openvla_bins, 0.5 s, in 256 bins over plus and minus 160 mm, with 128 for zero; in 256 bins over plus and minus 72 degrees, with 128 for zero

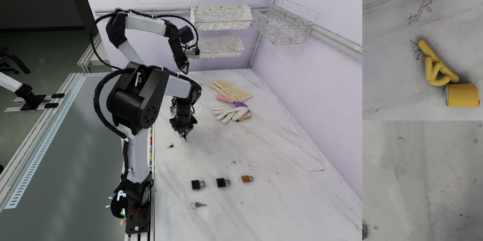R 8 63 726, -1 71 70, 90 -30 32, 20. L 21 -302 958, 32 58 75, 24 71 -66, 65. Camera 615, 0 -68 -73

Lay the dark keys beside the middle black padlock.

128 129 129 127 128 128 50 128 128 128 128 128 128 172
